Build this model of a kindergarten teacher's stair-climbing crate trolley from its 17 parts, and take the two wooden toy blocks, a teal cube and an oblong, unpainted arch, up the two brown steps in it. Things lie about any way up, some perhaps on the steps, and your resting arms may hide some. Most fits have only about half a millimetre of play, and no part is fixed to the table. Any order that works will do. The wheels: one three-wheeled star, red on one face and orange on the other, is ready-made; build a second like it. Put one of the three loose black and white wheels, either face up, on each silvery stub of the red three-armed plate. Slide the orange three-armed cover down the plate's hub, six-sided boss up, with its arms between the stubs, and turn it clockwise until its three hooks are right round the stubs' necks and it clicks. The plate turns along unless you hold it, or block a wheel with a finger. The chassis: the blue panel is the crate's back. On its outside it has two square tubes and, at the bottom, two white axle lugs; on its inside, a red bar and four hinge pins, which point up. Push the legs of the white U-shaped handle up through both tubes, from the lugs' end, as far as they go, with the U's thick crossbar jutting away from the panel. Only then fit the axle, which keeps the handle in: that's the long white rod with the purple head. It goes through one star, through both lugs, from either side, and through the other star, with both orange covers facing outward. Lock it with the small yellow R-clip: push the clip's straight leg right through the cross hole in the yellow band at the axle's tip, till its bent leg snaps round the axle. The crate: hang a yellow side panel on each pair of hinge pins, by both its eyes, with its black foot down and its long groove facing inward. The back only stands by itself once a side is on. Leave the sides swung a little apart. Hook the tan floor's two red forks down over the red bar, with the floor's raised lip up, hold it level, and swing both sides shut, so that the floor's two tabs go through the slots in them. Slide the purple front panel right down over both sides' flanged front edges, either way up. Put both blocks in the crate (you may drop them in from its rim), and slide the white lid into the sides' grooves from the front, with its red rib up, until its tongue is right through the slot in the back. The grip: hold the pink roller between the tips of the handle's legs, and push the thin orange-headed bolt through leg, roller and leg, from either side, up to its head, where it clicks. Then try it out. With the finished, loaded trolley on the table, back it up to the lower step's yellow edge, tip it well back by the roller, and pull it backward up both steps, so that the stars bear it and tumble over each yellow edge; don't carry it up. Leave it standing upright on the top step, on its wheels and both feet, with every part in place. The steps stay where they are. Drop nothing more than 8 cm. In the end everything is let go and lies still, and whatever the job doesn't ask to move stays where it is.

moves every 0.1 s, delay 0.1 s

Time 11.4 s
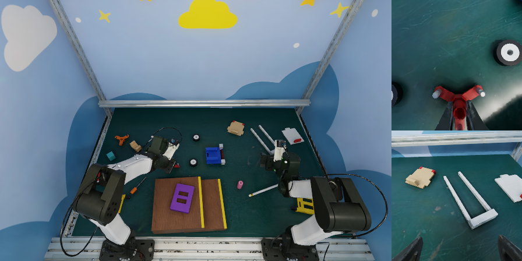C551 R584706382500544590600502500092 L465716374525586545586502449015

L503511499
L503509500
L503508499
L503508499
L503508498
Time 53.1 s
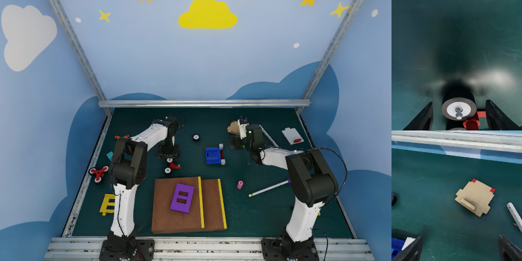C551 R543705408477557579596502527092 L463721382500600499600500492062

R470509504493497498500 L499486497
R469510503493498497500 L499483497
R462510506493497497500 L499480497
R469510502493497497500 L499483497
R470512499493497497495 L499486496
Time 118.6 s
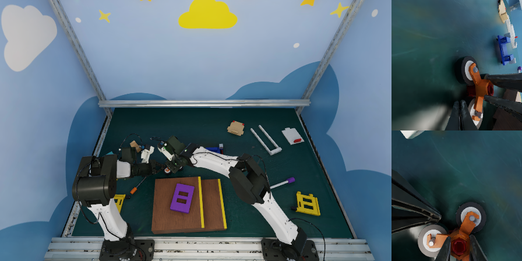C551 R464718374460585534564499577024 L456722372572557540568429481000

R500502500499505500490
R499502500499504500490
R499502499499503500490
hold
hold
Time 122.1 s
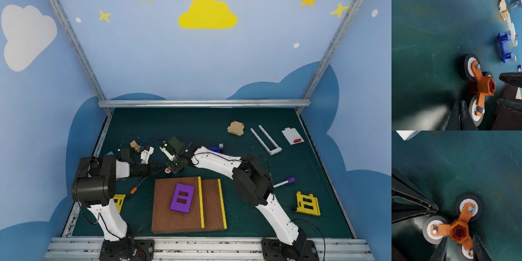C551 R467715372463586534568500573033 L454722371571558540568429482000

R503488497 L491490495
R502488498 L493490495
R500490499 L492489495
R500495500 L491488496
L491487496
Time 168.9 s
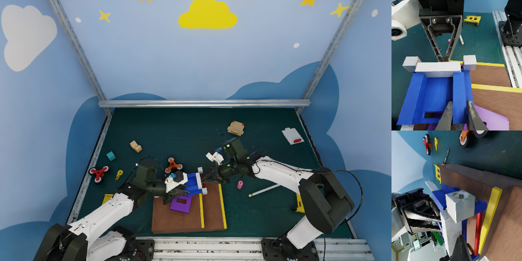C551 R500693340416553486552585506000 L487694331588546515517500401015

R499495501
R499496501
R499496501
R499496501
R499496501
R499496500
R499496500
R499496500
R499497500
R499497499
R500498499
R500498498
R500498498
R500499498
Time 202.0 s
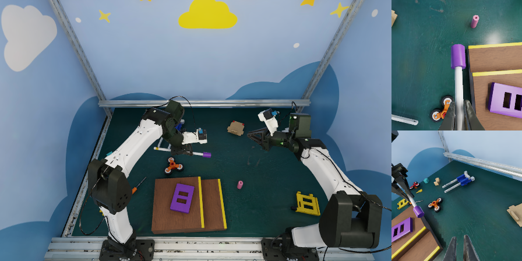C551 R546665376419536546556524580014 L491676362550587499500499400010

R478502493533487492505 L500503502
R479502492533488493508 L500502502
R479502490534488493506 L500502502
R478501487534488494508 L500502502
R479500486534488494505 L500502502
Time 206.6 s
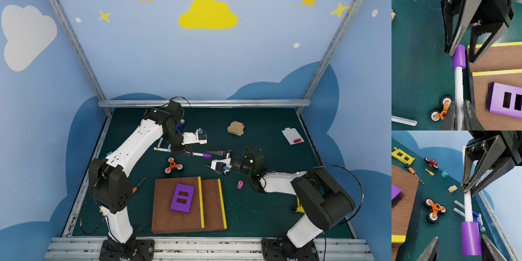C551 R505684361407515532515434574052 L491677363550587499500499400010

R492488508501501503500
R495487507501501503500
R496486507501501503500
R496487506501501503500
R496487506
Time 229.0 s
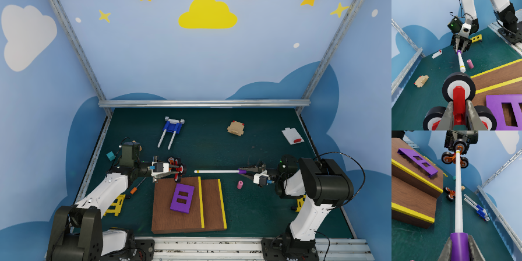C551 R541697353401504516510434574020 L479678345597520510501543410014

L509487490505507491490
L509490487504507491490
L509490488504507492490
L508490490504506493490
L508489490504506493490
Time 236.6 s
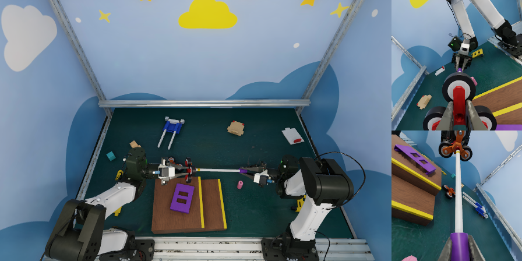C551 R542697354402505519511434574020 L488674342600506505501551414014

R497498497 L505503498497502500490
R497498497 L505503498497502501490
R497498497 L505503497497503501490
R497498497 L505503497497503501490
R497498497 L503501498498502500490
R497498497 L501500499499502500490
R497498497 L502500498499503500490
R497498497 L503499496499505501490
R497498497 L503500496499505501490
R497498497 L502501495498504501490
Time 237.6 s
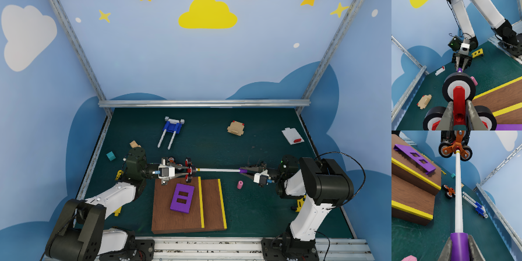C551 R542698354402505519511434574020 L488674342600507505500551414014

R497498496 L502502495498504500490
R497498496 L501503496498504500490
R497498496 L501504497498504500490
R497498496 L501504498498504500490
R497498496 L501504499497504500490
R497498496 L501504500497503500490
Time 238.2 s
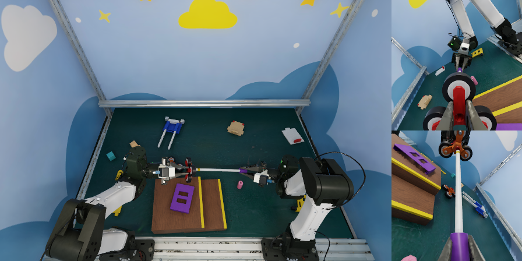C551 R542698354402505519511434574020 L488674342600507504500552415014

R497498496 L502503500497503500490
R497498496 L503502499497503500490
R497498496 L503501499497503500490
R497498496 L504500498497503500490
R497498496 L504500497497503500490
R497498496 L505499497497503500490
R497498496 L505500496497503500490
R497498496 L505500495497503500490
R497498496 L505501495497503500490
R497498496 L505503494497503500490
R497498496 L504504495497503500490
R497498496 L503504497497503500490
R497498496 L503504498497503500490
R497498496 L503504499497503500490
R497498496 L504504498497503500490
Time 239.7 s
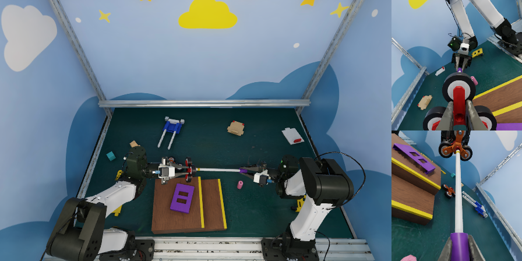C551 R542698354402505520512434574020 L488674342600507504500553415014

R497498496 L505503498497503500490
R497498496501497500490 L506502497497503500490
R497498496501497500490 L506501497497503500490
R497497496501497500490 L506502496497503500490
R497496496502497500490 L507501496497503500490
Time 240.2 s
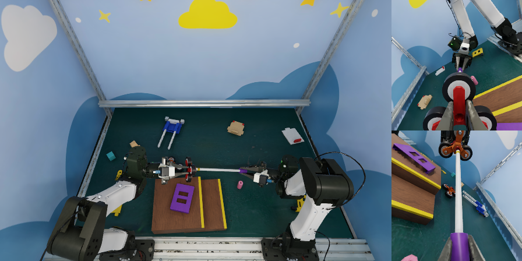C551 R542698354402505520512435575020 L488674343600507504500552415014

R497496496503497500490 L507501496498503500490
R497495496503497500490 L507501495498503500490
R497495496504497500490 L507501495498504500490
R497495496504497500490 L506501495498504500490
R497495496504497500490 L506501495499504500490
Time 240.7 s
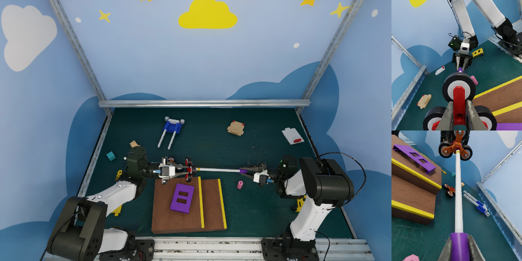C551 R542698354402505520512436576020 L488674343600507505500551414014

R497495496504497500490 L507501495499504500490
R497495496504497500490 L507501495499504500490
R497495496504497500490 L506501495499504500490
R497494497504497500490 L506501495499504500490
R497494497504497500490 L507501495499504500490
R497494497505497500490 L506501495499504500490
R497494496504497500490 L506501495499504500490
R497494496504497500490 L506501495499504500490
R497494496504497500490 L502499495500501500490
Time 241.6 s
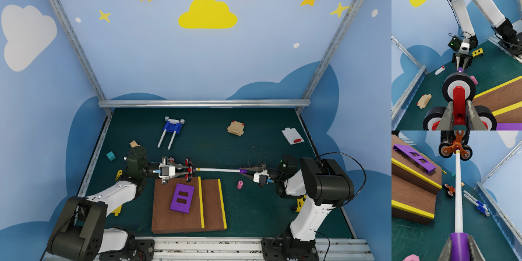C551 R542698354402506520512436576020 L488674343600507505500551414014

R497494497505497500490 L498498496501499500490
R497494497505497500490 L496498496502498500490
R497495497504498500490 L496497495502498500490
R498496498503498500490 L495496495503498500490
R499497498 L495497495502498500490
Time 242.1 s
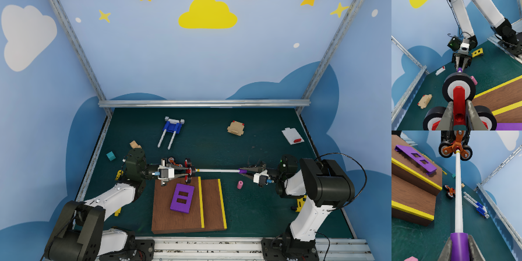C551 R541697353402505518510434574020 L487674341600507505501552415014

L496498499501500500490
L496499503500503501490
L496500506499505501490
L497500507499506501490
L497500505499504500490
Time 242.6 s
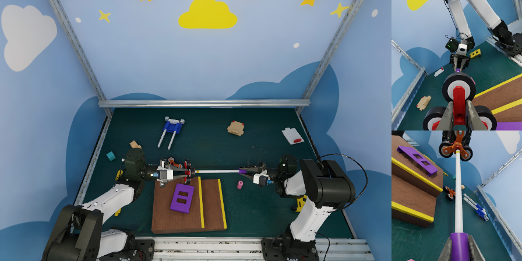C551 R541697353402505517509433573020 L487674340600507502498553415014

L497500505
L497499505
L497499505
L497499505
L498499504
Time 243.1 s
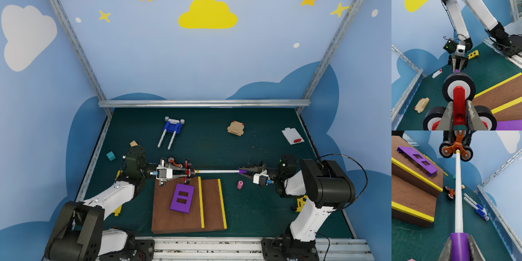C551 R541697353402505517509433574020 L487674340600507499496552415014

L499499503
L499499503
L499500503
R501501503 L499500502
R501501503 L499500502
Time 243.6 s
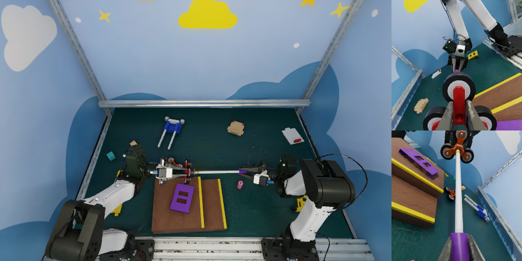C551 R541697352401505516509433574020 L487674340600507498495552415014

R501501502 L499500502
R501501502 L499500502
R501501502
R501501502
R501501502
R501501502
R501501502 L498499499
R501501502 L497499498
L499499498
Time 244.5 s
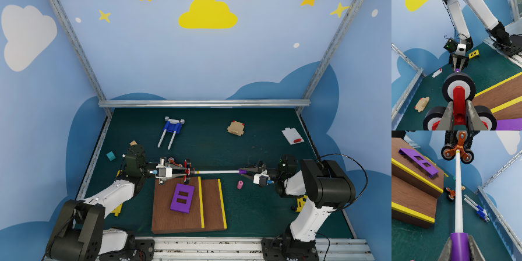C551 R541697352401505516509433574020 L486674341600507500497552415014

L502500497
L503499496
L503499496
L502499497
L502499497
L502499497
L502499497
L502499496
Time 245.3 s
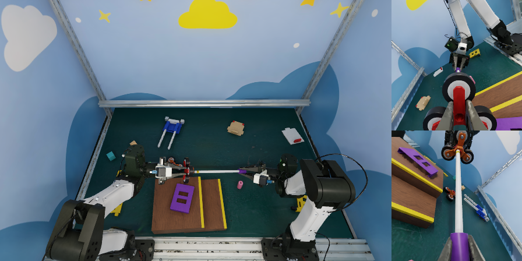C551 R541697353401505516509433574020 L486674342600507501497552415014

L502499497
L501500497
L500500498
L500501498
L500501498
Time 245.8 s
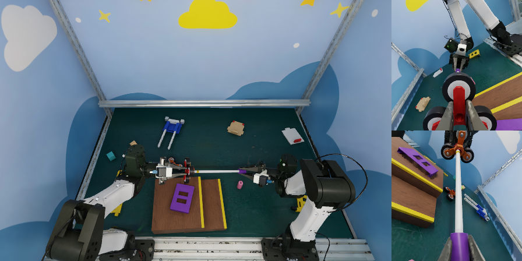C551 R541697353402505517509433574020 L486673341600507500497552415014

L500501498
hold
hold
hold
hold
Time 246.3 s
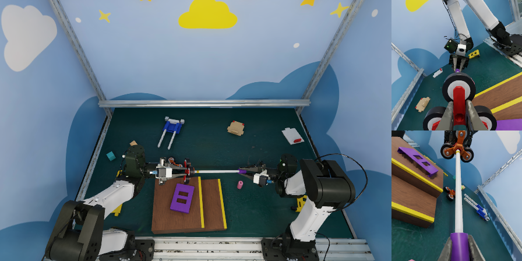C551 R541697353402505517509433574020 L486674341600507500497552415014

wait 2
L500500499
L501500498
L502500498
L502500499
L502501500
L501501501
L501502502501499499490
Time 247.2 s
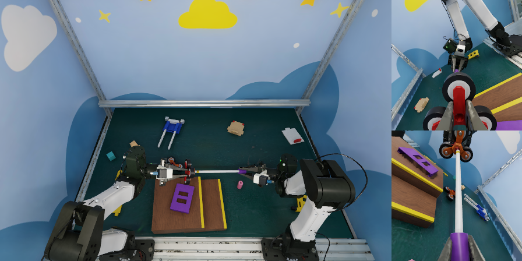C551 R541697353402505517509433574020 L487674340600507500496552415014

L502502503
L502501503
L503500504
L503500503
L503500502
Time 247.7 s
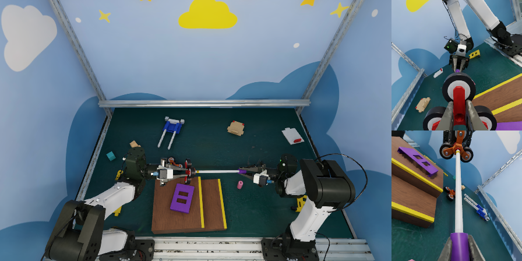C551 R541697353401505517509433574020 L487674340600506501498553415014

L503501501
L504501500
L504502500
L503502501
L502502502
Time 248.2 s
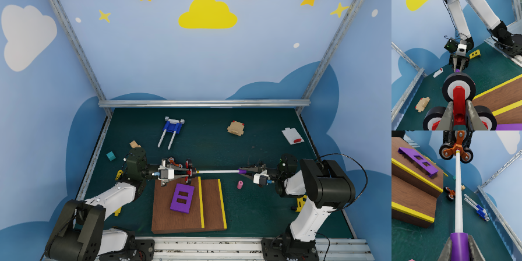C551 R541697353401505516509433574020 L488674340600506501498552415014

L502502503
L503501503
L503501503
L503501502
L503501502
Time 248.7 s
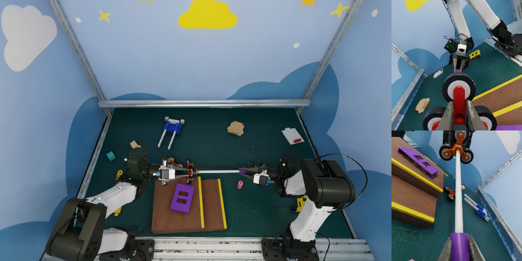C551 R541697353401505516509433574020 L489674340600506501498553415014

L503501502
L502501502
L502501502
L502500502
L501500502
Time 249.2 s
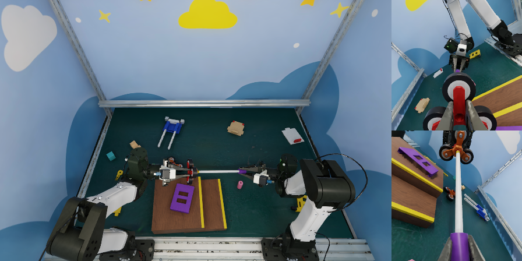C551 R541697353401505516509433574020 L489675340600506501498553415014

L501500501
hold
hold
hold
hold
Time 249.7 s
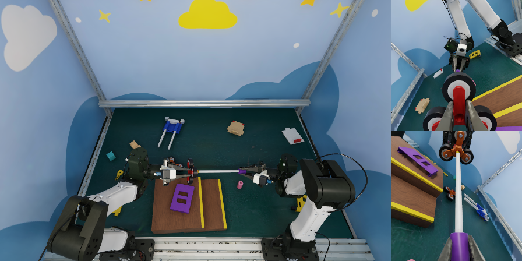C551 R541697353402505517509433574020 L489675341600506501498553415014

L504501501
L508502501
L512503502
L514504503
L517505502
R498500498 L519505501
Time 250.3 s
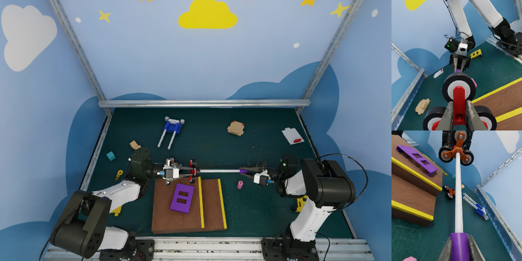C551 R542697353402505518510433573020 L492676342600506502498553415014

R496499497 L521505499
R494499495 L523506497
R492498494499497501490 L522505495
R489498492499495501490 L522506494
R487497491498494501490 L522506493500503501490
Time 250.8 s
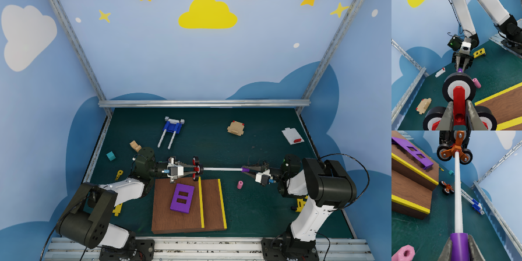C551 R545698356403506523513432572020 L496677345600506504501553415014

R486496489498494501490 L523506492500503501490
R485495488498493502490 L524506491500504501490
R483495487498492502490 L524507490499504501490
R482495485498491502490 L524508490498504501490
R481494483498490502490 L522509488498505501490
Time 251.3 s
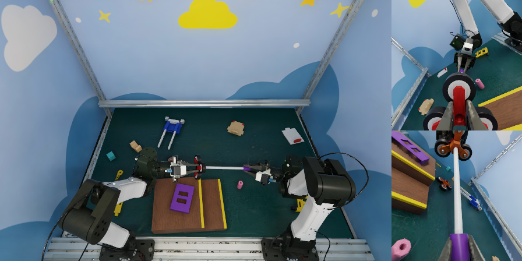C551 R546699358404506528516432571020 L498677347600505506502555416014

R481493481498489502490 L521509487498505502490
R480493480498488503490 L520509486497505502490
R480493480498488503490 L519509486497505502490
R479492480498488503490 L519510486497505502490
R479492479498487502490 L519510486496506502490
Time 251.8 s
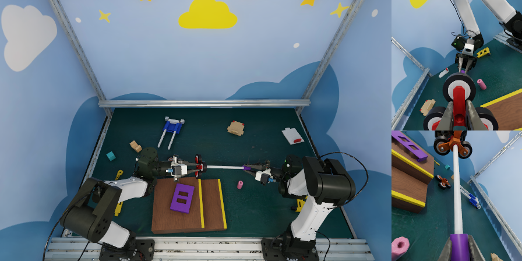C551 R547699358404507529517432571020 L498676347600504506503556417014

R479493479498488502490 L519510486496506503490
R479492480498488502490 L519510486496506503490
R479490480500487503490 L518509486497505502490
R479489479500487503490 L518509486497505502490
R479489479500487503490 L517509486497505502490
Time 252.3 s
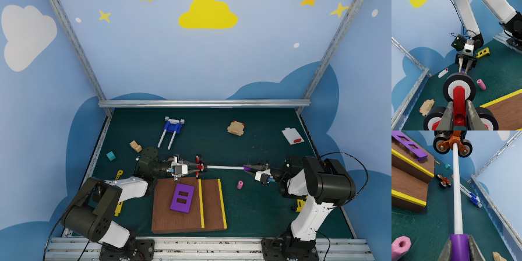C551 R547700358405507529517433572020 L498676347600504506503555417014

R479490479500487503490 L517510485497505502490
R479490479500487503490 L517510485497506502490
R479490479500487503490 L500500500500500500490
R479491478499486503490
R479491478499486503490
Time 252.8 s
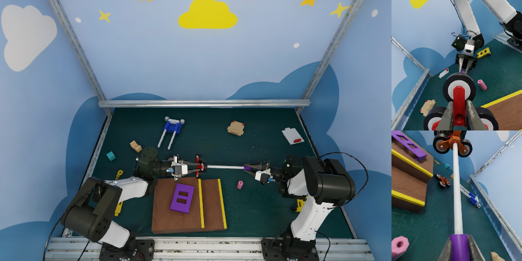C551 R546699358405507529517433572020 L498676347600504506503555417014

R481491478500487503490 L503501499
R482491478500487503490 L504501499
R482491478500487503490 L504501499
R482491478500487503490 L504501498
R482491478500487503490 L504501496
R482491478500487503490 L504500495
R482491478500487503490 L503500494500499501490
R482491478500487503490 L503500493
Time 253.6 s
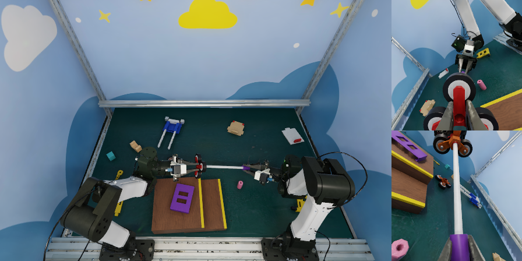C551 R546699358405507529517433572020 L498676347600504506503555417014

R482491478500487503490 L503500492
R483492479501487502490 L503500492500498501490
R484492479501487502490 L504501492
R484492480501488502490 L504501491
R485491481502488503490 L504500492
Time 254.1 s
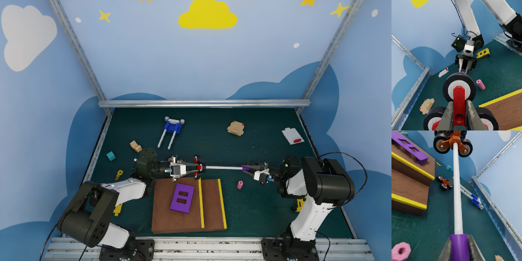C551 R545699358404507527516434573020 L497675346600504507504554416014

R485491481502489503490 L504500491
R486492482501489503490 L505500491501499501490
R486494481500489502490 L505502490
R486495481499489502490 L504502490
R487495481499489502490 L504503490500499501490
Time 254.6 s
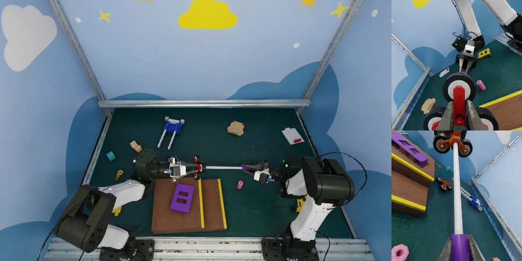C551 R545698357404506526515433573020 L497674345600504509505554416014

R487494483500490502490 L504502490
R487494483500490502490 L504501490
R487494484500490502490 L504501491
R488494485500491502490 L504501491501499501490
R488494485500491502490 L504501490
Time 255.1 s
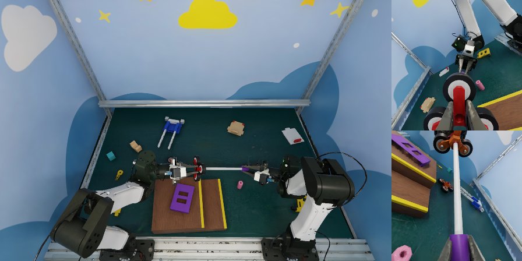C551 R544699357403506525515433573020 L497674344599505510506554416014

R488494485500491502490 L503501490
R488494486500492502490 L503501490
R489494486500492501490 L503501490501499501490
R489495486500492501490 L503501489
R489495487500492501490 L503501489
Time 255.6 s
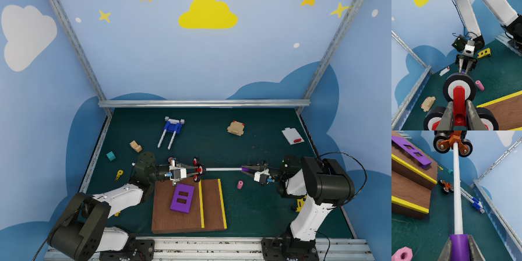C551 R544698356403506523514433573020 L497674342599505512507554416014

R490495488500493501490 L503501491
R490495489501494501490 L503501491
R490494490501494501490 L503500490
R490494490501494501490 L503500490501500501490
R491494490501494501490 L503500489
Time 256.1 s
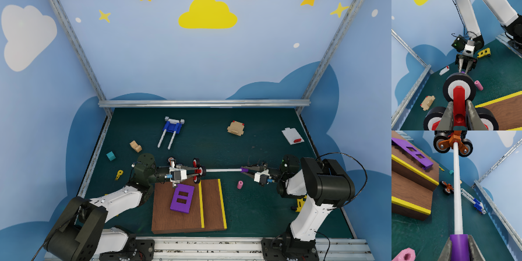C551 R544698355403506522513434574020 L497674341599506513508553416014

R491495491501494501490 L503500489502500501490
R491495491501495501490 L502500489
R491495492501495501490 L502501489
R492495492501495501490 L502501489502500500490
R492496492500496501490 L502501489
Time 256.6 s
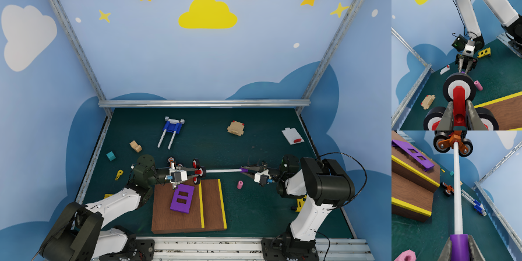C551 R543698355402505521512433573020 L497673340599506515509553416014

R492496492500496501490 L502501489
R492497493499496501490 L502501489
R493498493498496501490 L502501489500501501490
R493499492498496501490 L502502490
R493499493498497501490 L501503491500503499490
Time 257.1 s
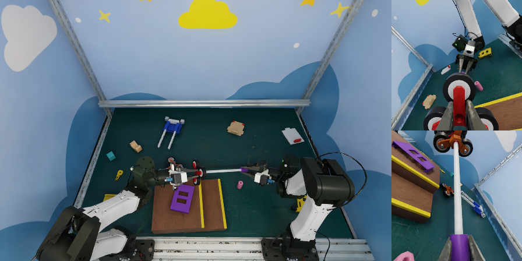C551 R543697355402505520512432572020 L497672338598506516510554417014

R494500494498497500490 L502504493499505500490
R494500494498497500490 L503504494499506501490
R494500493498497500490 L505504493498506503490
R494498494 L506502492499505504490
R494497495 L507502492499504504490
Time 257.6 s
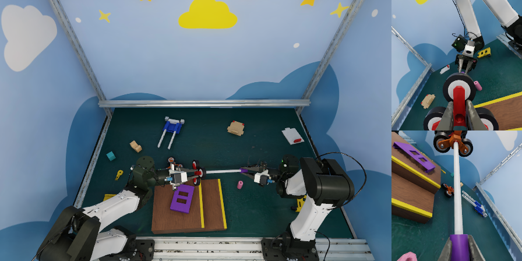C551 R542698354402505519511433574020 L497673338599507515509553415014

R497496496 L506502492501501503490
R500496498 L505501494502499501490
R501497499 L503502495503499499490
R501499499 L501503497502500497490
L500504498502502496490
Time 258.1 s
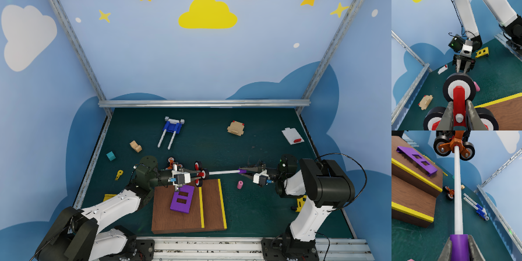C551 R541697353402505517509433574020 L499673337599509515508553416014

L501504499500503498490
L501502498500505500490
R499500497 L502501495500504502490
R499499497 L504501495499504503490
R499499497 L505501494500502503490
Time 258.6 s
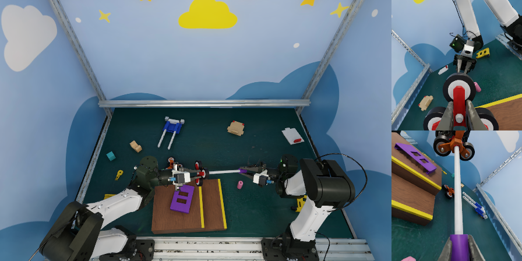C551 R541697354402505519510432573020 L499674338599507514508553415014

R499499498 L505502494501501502490
L504503495502501500490
L503503496
L502503496
L502503496
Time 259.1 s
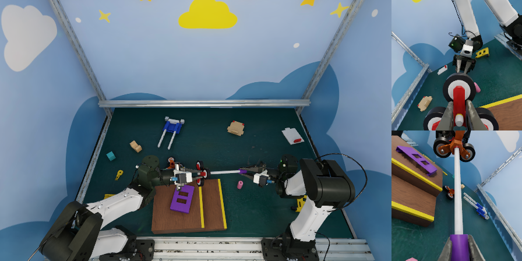C551 R541697353402505518510434574020 L501674338599508514507553415014

L502503496
L502503495
L502503495
L502503495
L502503496
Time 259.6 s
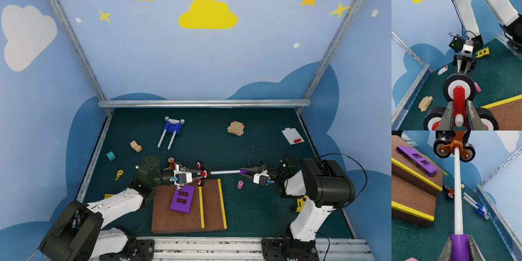C551 R541697353402505518510433574020 L501674338599508514508553416014

L502502496
L502502496
L502502496
L502502496
L502502496
L502502496
L505502498
L508502500500500500490
L510503500
L511503500
L510503501
